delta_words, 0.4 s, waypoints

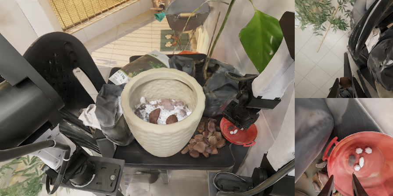R 290 638 380, 5 96 29, 71 17 -68, 28. L -417 351 294, -19 96 19, 68 0 73, 19. Camera 707, -6 77 63, 100 8 0

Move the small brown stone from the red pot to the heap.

R right 11 down 52 near 2 tipright 1 close 1 L right 0 tipaway 0 close 19
